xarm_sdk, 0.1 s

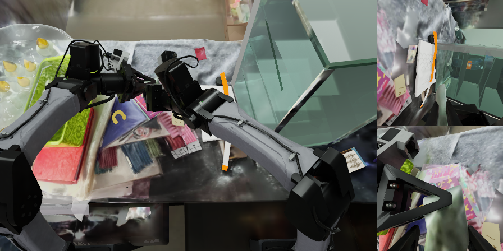R 426 74 184, 55 52 -66, 27 -85 -44, 58. L 465 90 182, 28 -85 -44, 14 -41 90, 9. Camera 74 -8 773, 40 -1 -92, -3 -100 0
right.set_servo_cartesian([425.8, 74.3, 184.2, -146.0, -37.4, -4.6])
right.set_gripper_position(538)
left.set_servo_cartesian([464.8, 90.1, 182.0, 116.0, 0.3, 18.4])
left.set_gripper_position(81)

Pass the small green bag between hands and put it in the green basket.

right.set_servo_cartesian([405.5, 50.1, 189.5, -150.9, -36.4, -2.2])
right.set_gripper_position(544)
left.set_servo_cartesian([459.4, 91.6, 175.1, 117.5, 1.5, 18.0])
left.set_gripper_position(0)
